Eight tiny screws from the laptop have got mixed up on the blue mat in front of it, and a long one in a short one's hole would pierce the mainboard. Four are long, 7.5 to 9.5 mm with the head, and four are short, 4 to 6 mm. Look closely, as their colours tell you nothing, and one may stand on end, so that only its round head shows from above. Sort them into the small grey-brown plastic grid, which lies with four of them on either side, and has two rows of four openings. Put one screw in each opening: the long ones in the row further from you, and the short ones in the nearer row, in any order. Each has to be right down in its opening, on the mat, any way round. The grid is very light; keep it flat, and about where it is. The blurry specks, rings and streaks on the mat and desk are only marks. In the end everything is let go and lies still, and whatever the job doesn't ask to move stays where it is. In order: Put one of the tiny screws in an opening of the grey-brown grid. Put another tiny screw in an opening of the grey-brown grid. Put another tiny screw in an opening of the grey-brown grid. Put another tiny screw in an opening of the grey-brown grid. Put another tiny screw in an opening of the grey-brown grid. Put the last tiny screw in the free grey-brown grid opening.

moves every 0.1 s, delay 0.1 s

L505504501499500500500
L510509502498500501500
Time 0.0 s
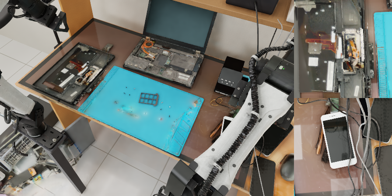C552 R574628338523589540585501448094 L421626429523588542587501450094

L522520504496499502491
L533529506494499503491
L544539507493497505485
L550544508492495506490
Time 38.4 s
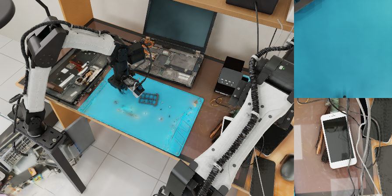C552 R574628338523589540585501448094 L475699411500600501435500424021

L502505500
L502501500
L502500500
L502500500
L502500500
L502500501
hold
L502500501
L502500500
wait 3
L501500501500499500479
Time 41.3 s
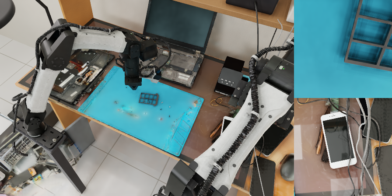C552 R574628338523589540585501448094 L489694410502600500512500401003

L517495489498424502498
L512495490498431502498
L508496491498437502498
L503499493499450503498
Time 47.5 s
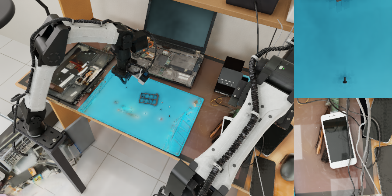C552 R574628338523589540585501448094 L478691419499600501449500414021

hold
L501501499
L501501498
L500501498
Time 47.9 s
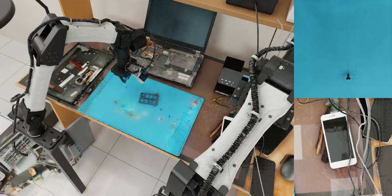C552 R574628338523589540585501448094 L478690420500600502449502414021

hold
L500501498
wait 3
L501510499
L500520499499499501500
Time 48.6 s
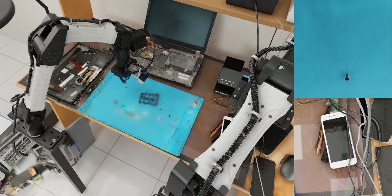C552 R574628338523589540585501448094 L478691420501600501449501414021

L500525499
L502526500
L502525500499499501500
L502525500
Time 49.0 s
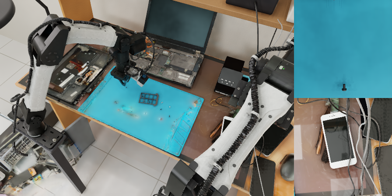C552 R574628338523589540585501448094 L477695419501600501449502414021

L501524500498499503500
L500524499497499503500
L499522498497499504500
L498520498497499504500
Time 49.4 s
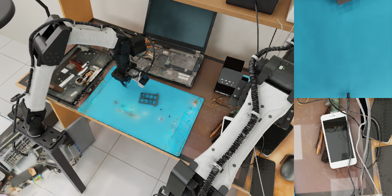C552 R574628338523589540585501448094 L478697420502600502449503414021

L498518498497499504500
L498518498497499504500
L498518498497499504500
L498517498498499504500
L498514498498499503500
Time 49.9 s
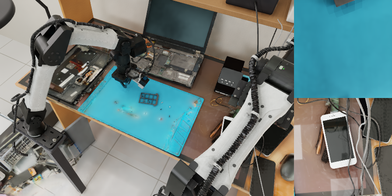C552 R574628338523589540585501448094 L478699419501600501449501414021

L500507499
hold
hold
hold
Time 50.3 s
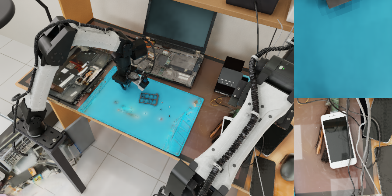C552 R574628338523589540585501448094 L478701419499600499449499414021

L500501500500500500478
L500501500500500500478
L499501499500500501493
hold
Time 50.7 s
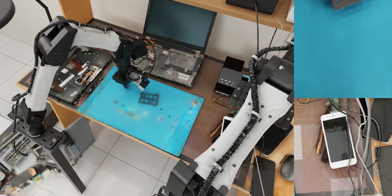C552 R574628338523589540585501448094 L478701419500600500450500414003

L499492499
L499484499
L499476499
L501469499500498500498
L508471493500487500498
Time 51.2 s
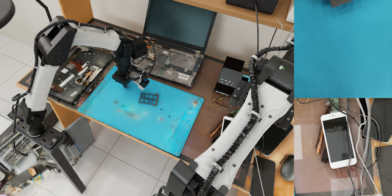C552 R574628338523589540585501448094 L478700419499600499450499413003

L513474486500476500498
L522479477500459500498
L528484468500447500498
L530489465500436500498
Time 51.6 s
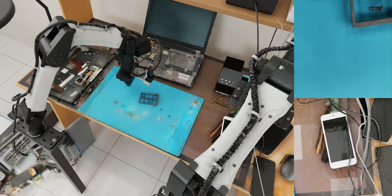C552 R574628338523589540585501448094 L483695416500600500473500404003

L529492464499428500498
L524493469499427500498
L521492473499429500498
L514494481500441500498
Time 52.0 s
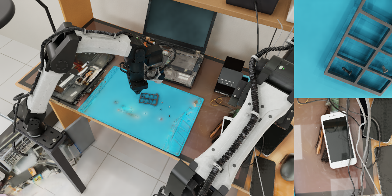C552 R574628338523589540585501448094 L492695405500600499535500406003

L510497487500453500498
L505501494500470501498
L503504498500482500498
L503504499501491500498
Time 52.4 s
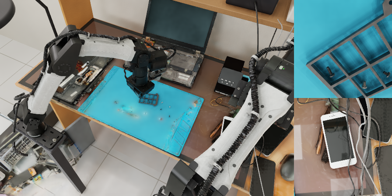C552 R574628338523589540585501448094 L494696401498600498571500430003

L504502500501496499498
L504501500
L503501500
L503499499
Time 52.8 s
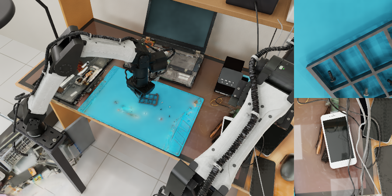C552 R574628338523589540585501448094 L494697401498600498575500434003

L502499500
L502499499
L502499499
hold
hold
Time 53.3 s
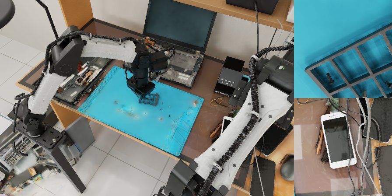C552 R574628338523589540585501448094 L495698401499600498576500434003

hold
hold
L500498501
L500498501
L500498501
L500498501
L500498500
L500498501
L500498501
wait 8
R498504505 L500498500501500500515
R497508511498500501500 L500498500501500500515
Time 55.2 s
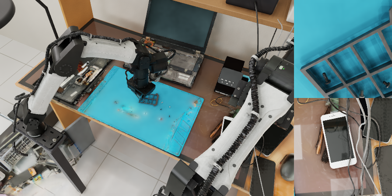C552 R574628338523589540585501448094 L495698400499600498575500434004

R493519524496500502491 L500498501500500500512
R490529537494500503491 L500498500
R485541549492501504485 L501486501501500498500
R481546556490503504490 L502475501502500497500
